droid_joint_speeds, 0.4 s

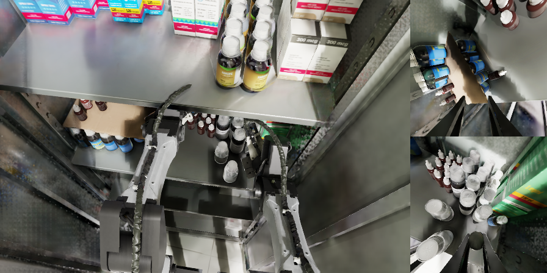R joints 3 75 45 -12 -7 -23, 372 -92 131, 73 15 -67, 38 -90 22, 22. L joints 3 93 71 -34 -25 56, 408 214 156, 50 44 -74, -52 -53 -67, 38. Camera -3 9 843, 50 7 -87, 14 -99 0

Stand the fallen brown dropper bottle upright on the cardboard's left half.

[0.00, 0.00, 0.00, 0.00, 0.00, 0.00, 0.84, -0.12, 0.26, 0.15, -0.25, -0.07, 0.59, 0.59]
